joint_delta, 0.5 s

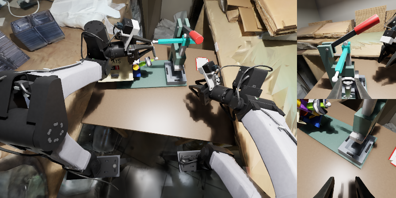R joints -18 60 36 -25 -40 -38, 290 -206 142, 68 46 -57, 57 -82 0, 36. L joints -13 105 64 40 67 8, 409 -19 248, 18 -98 -2, -98 -18 -13, 20. Camera 32 10 599, 41 -4 -91, -6 -100 1

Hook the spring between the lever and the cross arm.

R500500500500500500501 L509522526450501394480
